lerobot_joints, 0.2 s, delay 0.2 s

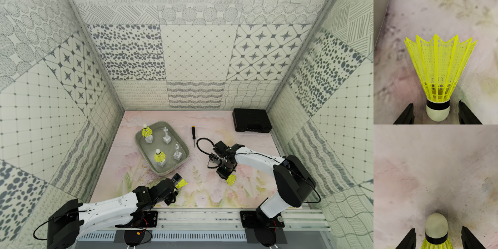R joints 36 92 55 -52 1 -11, 217 -155 28, 0 -1 -100, 73 -69 0, 51. L joints -61 48 13 -19 -11 -13, 133 132 19, 43 -41 -81, -70 -72 -1, 50. Camera -108 56 863, 64 1 -77, 0 -100 -1
{"right_j1.pos": 35.6, "right_j2.pos": 92.2, "right_j3.pos": 54.8, "right_j4.pos": -51.6, "right_j5.pos": 0.7, "right_j6.pos": -11.3, "right_grip.pos": 56, "left_j1.pos": -60.9, "left_j2.pos": 48.2, "left_j3.pos": 13.0, "left_j4.pos": -19.3, "left_j5.pos": -11.2, "left_j6.pos": -12.7, "left_grip.pos": 55}

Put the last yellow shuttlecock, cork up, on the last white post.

{"right_j1.pos": 35.5, "right_j2.pos": 93.7, "right_j3.pos": 54.6, "right_j4.pos": -50.0, "right_j5.pos": 0.5, "right_j6.pos": -11.4, "right_grip.pos": 55, "left_j1.pos": -61.0, "left_j2.pos": 48.6, "left_j3.pos": 12.2, "left_j4.pos": -16.9, "left_j5.pos": -10.6, "left_j6.pos": -11.9, "left_grip.pos": 54}
